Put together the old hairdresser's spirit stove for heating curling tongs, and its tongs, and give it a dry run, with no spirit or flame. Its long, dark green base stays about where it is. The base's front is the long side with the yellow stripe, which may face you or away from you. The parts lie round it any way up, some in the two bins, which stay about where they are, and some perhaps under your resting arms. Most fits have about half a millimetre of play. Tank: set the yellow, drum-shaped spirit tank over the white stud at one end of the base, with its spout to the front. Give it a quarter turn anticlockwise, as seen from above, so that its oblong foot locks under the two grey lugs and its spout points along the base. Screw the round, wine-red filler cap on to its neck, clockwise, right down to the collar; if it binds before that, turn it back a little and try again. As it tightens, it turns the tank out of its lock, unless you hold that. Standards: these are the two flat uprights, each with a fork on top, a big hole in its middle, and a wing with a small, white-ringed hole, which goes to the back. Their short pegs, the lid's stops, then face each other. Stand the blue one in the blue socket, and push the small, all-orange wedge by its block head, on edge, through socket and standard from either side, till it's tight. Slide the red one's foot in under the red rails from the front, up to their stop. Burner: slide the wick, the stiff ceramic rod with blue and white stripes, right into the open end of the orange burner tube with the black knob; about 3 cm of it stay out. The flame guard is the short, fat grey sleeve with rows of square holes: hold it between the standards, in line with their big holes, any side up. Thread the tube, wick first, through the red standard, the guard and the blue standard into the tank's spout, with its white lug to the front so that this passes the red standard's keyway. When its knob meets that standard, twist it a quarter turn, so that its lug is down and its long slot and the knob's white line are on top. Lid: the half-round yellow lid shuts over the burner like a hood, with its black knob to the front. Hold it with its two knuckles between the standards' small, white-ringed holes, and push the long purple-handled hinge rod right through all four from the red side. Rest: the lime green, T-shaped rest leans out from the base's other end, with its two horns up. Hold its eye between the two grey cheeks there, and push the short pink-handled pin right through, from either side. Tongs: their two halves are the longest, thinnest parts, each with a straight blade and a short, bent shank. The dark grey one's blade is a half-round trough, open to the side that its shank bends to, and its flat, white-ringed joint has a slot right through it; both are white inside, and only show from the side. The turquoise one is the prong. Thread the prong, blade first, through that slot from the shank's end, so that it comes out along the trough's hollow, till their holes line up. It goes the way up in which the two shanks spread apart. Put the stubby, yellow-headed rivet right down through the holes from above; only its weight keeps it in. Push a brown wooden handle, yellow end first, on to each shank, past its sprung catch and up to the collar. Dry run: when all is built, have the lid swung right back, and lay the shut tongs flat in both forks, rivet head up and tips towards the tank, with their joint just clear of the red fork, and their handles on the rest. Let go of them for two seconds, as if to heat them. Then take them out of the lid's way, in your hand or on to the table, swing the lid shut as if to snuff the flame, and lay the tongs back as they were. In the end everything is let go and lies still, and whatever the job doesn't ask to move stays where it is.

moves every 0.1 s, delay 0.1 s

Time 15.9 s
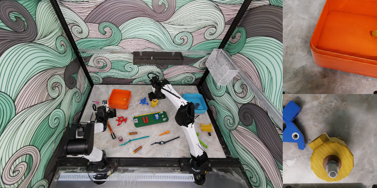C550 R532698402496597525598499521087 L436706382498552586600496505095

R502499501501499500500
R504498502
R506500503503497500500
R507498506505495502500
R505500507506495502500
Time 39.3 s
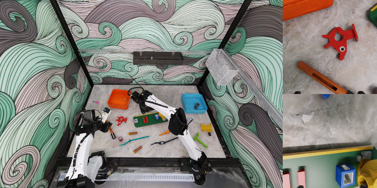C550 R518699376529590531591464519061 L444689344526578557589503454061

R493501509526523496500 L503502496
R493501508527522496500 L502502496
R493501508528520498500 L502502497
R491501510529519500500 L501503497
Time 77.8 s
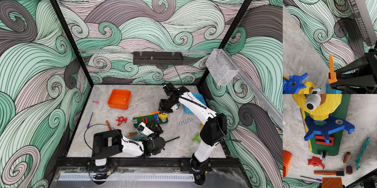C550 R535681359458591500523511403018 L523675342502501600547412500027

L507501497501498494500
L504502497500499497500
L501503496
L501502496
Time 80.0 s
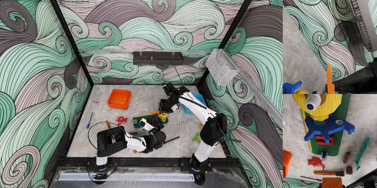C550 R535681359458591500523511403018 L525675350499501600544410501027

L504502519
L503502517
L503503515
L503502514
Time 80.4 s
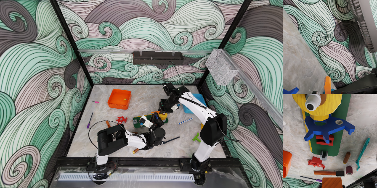C550 R535681359458591500523511403018 L525675354500501600544410501027

L503502512
L503501511
L503501510
L501501507501500499500
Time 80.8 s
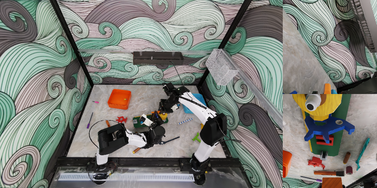C550 R535681359458591500523511403018 L526675357500501600544410501027

L499502504501499498500
L498502503
L498501503
L499502503
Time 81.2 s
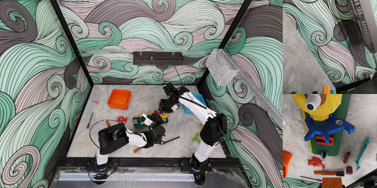C550 R535681359458591500523511403018 L526675357501501600544410501027

L499502503
L499502503
L499502503
L499502503
L499502503
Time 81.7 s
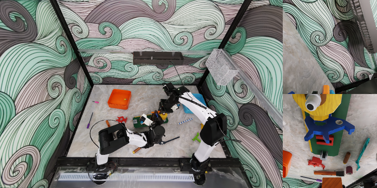C550 R535681359458591500523511403018 L526675357501501600542409500027

L498501502
L498501502
hold
hold
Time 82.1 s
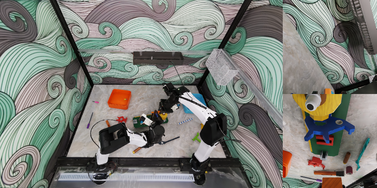C550 R535681359458591500523511403018 L525675358500500600542409500027

hold
hold
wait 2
L500501500499500501474
L500501500499500500474
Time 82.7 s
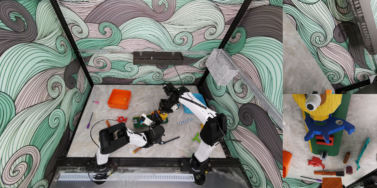C550 R535681359458591500523511403018 L525675358500500600542409501018

L500501500500500500491
hold
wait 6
R500500500500500500516
R500500500501500500516
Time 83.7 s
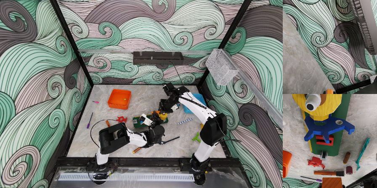C550 R535681359458591500523511403018 L525675358499501600543410501005

R500500500501500500514
hold
hold
R501500498
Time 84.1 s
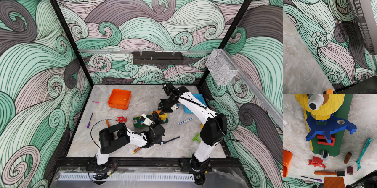C550 R535681360458591501523512403032 L525675358499501600543409501005

R503499498
R504497499
R507491499
R509485499
R511477499
R514470500
R514472499
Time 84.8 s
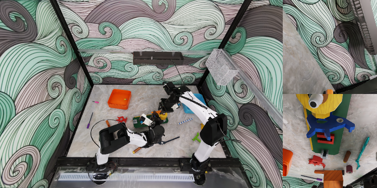C550 R536678360458591501523512403032 L525675358499500600542409501005

R513477497
R509486495
R507491495
R505494497
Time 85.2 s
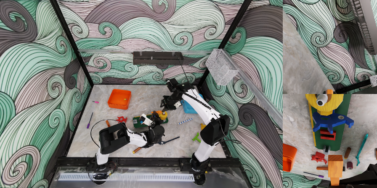C550 R538672360458591502523512403032 L525675358499500600543409501005

R504494498
R503494500
R502494500
R502494500
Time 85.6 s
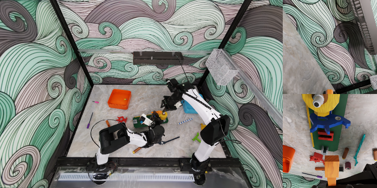C550 R539672360459591501523511403032 L525675358500500600543409501005

R500496499
R500497499
R499498499
hold
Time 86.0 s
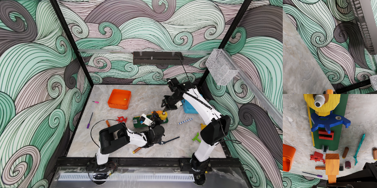C550 R540671360459591501524512404032 L525675358500500600543409501005

hold
hold
L501500500498502500496
L502500500496504500496
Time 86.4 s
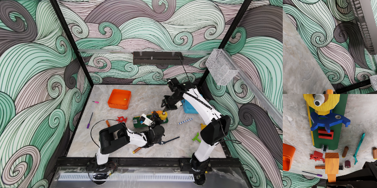C550 R539671360458591500524511404032 L525675358500501600543410501005

L503501500492509501496
L503497501489512499496
R503500498501499498500 L504495502486515498496
R506500496502497497500 L505497501483517498496
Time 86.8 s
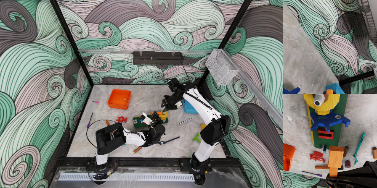C550 R539671360458591500524511404032 L527676358508508599545411503005

R514501492505492493500 L508502500481519500496
R520502488508489488500 L509503499480520500496
R525503485511485484500 L511500499481521499496
R526506483512484481500 L512497498481521498496
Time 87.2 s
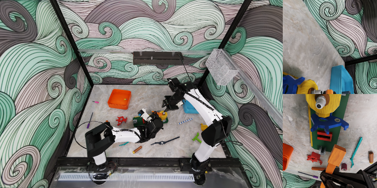C550 R542670358462592503531516406032 L527679360525526593549413511005

R524508485512482480500 L513494497481521497496
R521510485512481479500 L514491496481521496496
R520510487512481479500 L514490495482521496496
R519509488512482479500 L513489495482521496496
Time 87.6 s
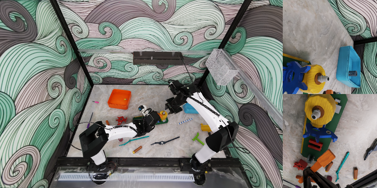C550 R547670353475596509549520415032 L529682360541545579553417519005

R518507490513482479500 L513488494482521496496
R517506492513482479500 L513486494483522497496
R516507493514482479500 L514486493483523497496
R515506495514483479500 L513489492483523498496
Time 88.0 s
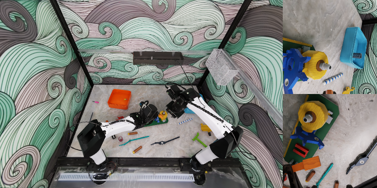C550 R551671348489598515567519428032 L531682361555558561556421525005

R513506496515483479500 L513495492483523499496
R512504498516483479500 L513500491482524500496
R512504498516483479500 L512500490482524500496
R511503499516483479500 L511497490482523499496
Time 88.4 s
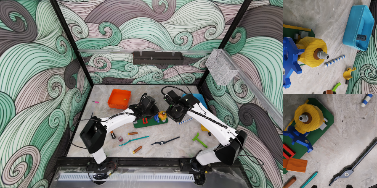C550 R552672344501597526582514444032 L534681362564566538561425528005

R510502500517483480500 L510495490483522499496
R509502501517484480500 L509495489483522499496
R508501502517484480500 L506495489486518499496
R507500502518484480500 L504496488488515499496
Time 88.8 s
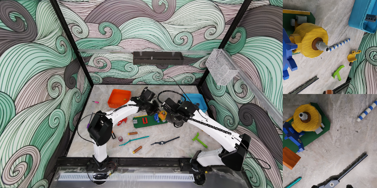C550 R553672340509592538593506463032 L537682362569571514566430528005

R506500502518484480500 L501495488492510499496
R505499502518484480500 L502493491496506499496
R504498503519485480500 L501493494498504498496
R502498503519485481500 L502492497499502498496
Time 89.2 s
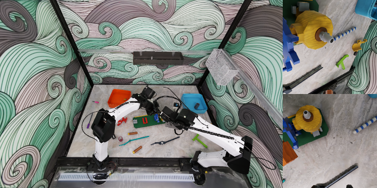C550 R553673338515585551598494482032 L537683360569572502569433527005

R502497503519485481500 L503491499
R501496503519485481500 L502492500
R499495503520485481500 L502494501
R498495503520484481500 L500498500
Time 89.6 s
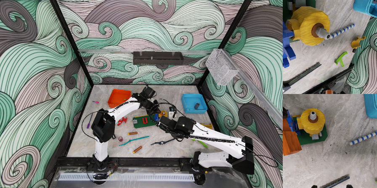C550 R552674335516575564598480499032 L537681359570571500569432526005

R497495503520484482500
R496494503520485482500
R493493502521485482500
R491493502521485482500
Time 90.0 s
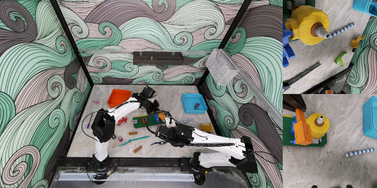C550 R550674333514564575592464514032 L537681359570571500569432527005

R489493502521484482500
R488492503520485483500
R491491504517490488500
R491491505516492491500
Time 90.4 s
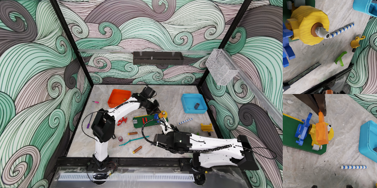C550 R546675332508553584581447525032 L537681359570571500569432527005

R492492505515494492500
R492494504514494492500
R492493503513494493500
R494494503512496494500
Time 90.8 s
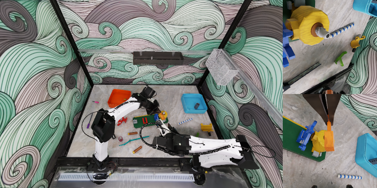C550 R542674332504547588575440528033 L537681359570571500569432527005

R494494503511497495500
R494494503511497495500
R496496503510498495500
R498497503509499496500
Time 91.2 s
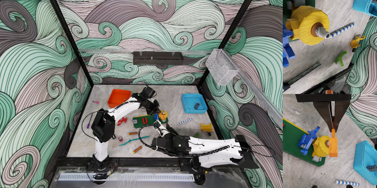C550 R540674332500543590571436530033 L537681359570571500569432527005

R500497503508500497500
R501497502508501498500
R502498502508501499500
R502498502508502499500
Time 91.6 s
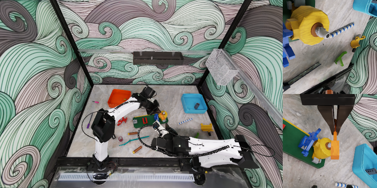C550 R539673332499542591569434530033 L537681359570571500569432527005

R503497503506502499500
R501495503505502500500
R501497502503501500500
hold
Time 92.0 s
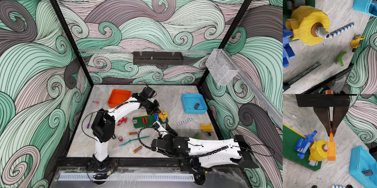C550 R540673332500537593569433526033 L537681359570571500569432527005

hold
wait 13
R500504499498500500500
R499506499496500500500
R500509507497500501500
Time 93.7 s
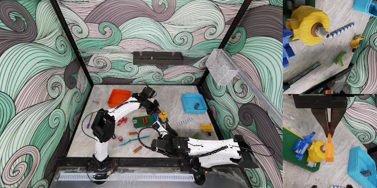C550 R540673332501536593569432525033 L537681359570571500568432527005

R500510514497500501500
R499513524498499502500
R496509529499498505500
R492503523500496506500
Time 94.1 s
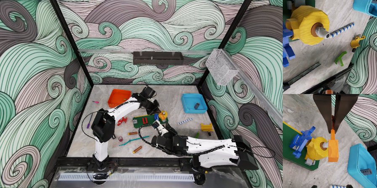C550 R542678337505538592566429526033 L537681359570571500568432527005

R487500519500495506500
R485498517501495506500
R488500516500496505500
R490501515500497505500
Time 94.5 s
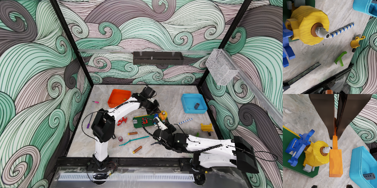C550 R542681343503538592566430527033 L537681359570571500568432527005

R489501513500497504500
R490500511500497505500
R491499509500497505500
R493498507501497505500
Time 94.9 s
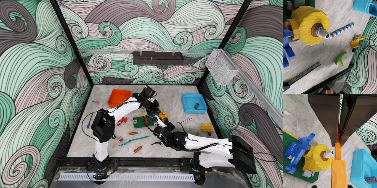C550 R541682347503539592566430527033 L537681359570571500568432527005

R494493505502499505500
R496489503503500506500
R496488502503500506500
R496488502503500506500
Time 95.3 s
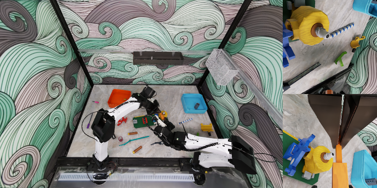C550 R541683347502538592565430528033 L537681359570571500568432527005

R496489502503500506500
R496489502503500506500
R496489502503500506500
R497489502503500505500
R498490502502500505500
R498492501502500504500
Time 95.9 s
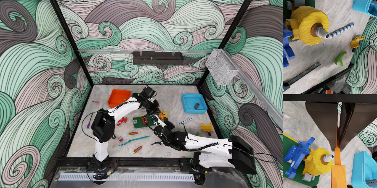C550 R540681348501537593567431527033 L537681359570571500568432527005

R499495501
R499498501
hold
hold
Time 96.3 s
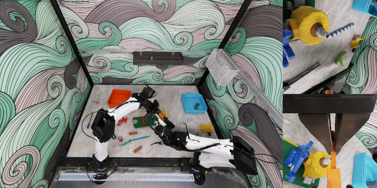C550 R540680348500536593569432526033 L537681359570571500568432527005

hold
R500500500500500499468
R500500500500500499468
R500500500500500500486
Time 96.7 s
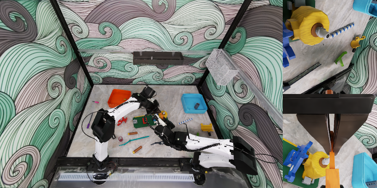C550 R540680348500536593569432526014 L537681359570571500569432526005

R500500500499500500488
R500500500499500500488
R500500500499500500488
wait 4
L501500500500500500516
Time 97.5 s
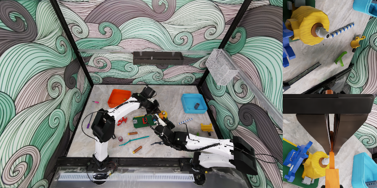C550 R540680348500536593569432526013 L537681359570571500569432526005

L501500500500500500516
L500500501500500500512
R498500500 L500500500
R498499500
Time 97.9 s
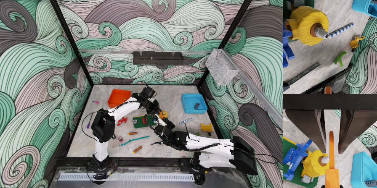C550 R541680348501536593568432526013 L537681359571571500568432527020

R498499500
R498499500 L498499500
R498499500 L497498500
R498499500 L493493500
R498499500 L489489500
L483483499
L480479498
